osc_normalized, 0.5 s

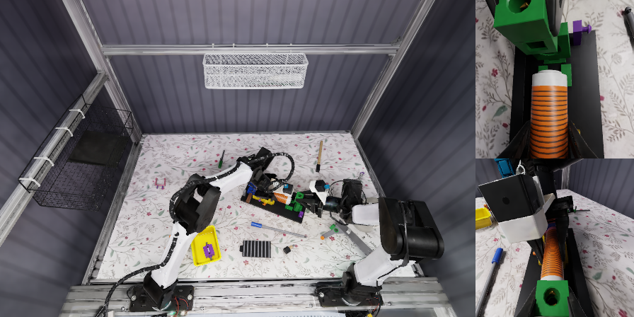R 314 -188 92, 40 88 -24, 91 -41 1, 28. L 349 -105 53, -7 -60 -80, -88 41 -23, 37. Camera -123 62 872, 63 -1 -78, -2 -100 0

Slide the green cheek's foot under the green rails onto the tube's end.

[0.031, 0.056, 0.007, -0.008, -0.005, -0.019, 1.00, 0.002, 0.000, 0.004, -0.010, 0.003, 0.005, 1.00]
